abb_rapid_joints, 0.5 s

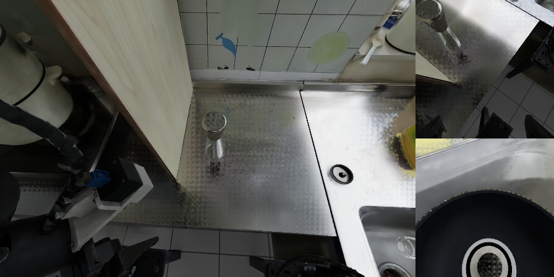R joints -95 133 56 16 -54 -52, 98 -639 126, 78 -36 -51, -45 -89 -5, 45. L joints -52 38 70 -82 0 0, 90 117 464, 39 -50 -77, -78 -62 1, 82. Camera 61 0 747, 51 7 -86, 8 -100 -3
T_ROB_R: MoveAbsJ [-95.3,132.9,55.8,16.4,-54.2,-52.0], vmax, fine, tool0;
T_ROB_R: g_MoveTo 44.9;
T_ROB_L: MoveAbsJ [-51.8,38.4,69.6,-81.8,0.0,-0.3], vmax, fine, tool0;
T_ROB_L: g_MoveTo 82.2;

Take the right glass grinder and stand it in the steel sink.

T_ROB_R: MoveAbsJ [-95.9,137.1,56.5,21.6,-52.2,-51.9], vmax, fine, tool0;
T_ROB_R: g_MoveTo 34.3;
T_ROB_L: MoveAbsJ [-51.6,38.4,69.6,-81.8,0.0,-0.3], vmax, fine, tool0;
T_ROB_L: g_MoveTo 83.7;
